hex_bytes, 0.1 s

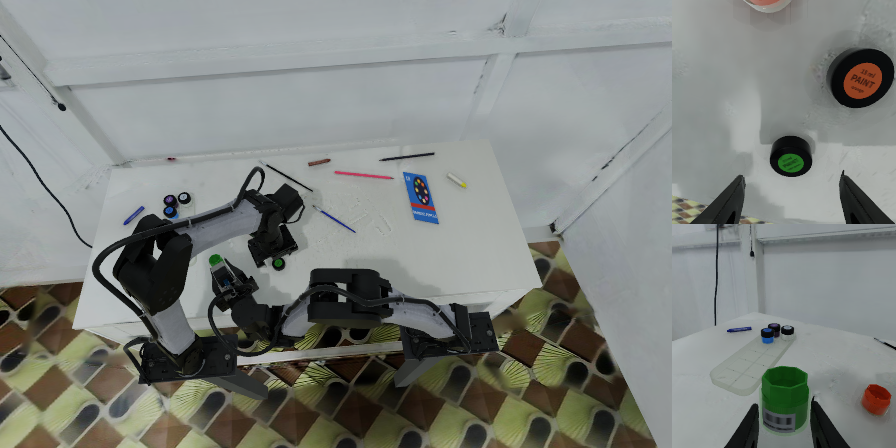R -297 863 351, -58 1 82, 82 -2 58, 34. L -173 916 400, -1 100 0, 88 1 47, 63. Camera 959, -2 88 48, 100 2 0

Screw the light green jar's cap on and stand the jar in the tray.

800800800800800800FFF7FE8008408008008004E4
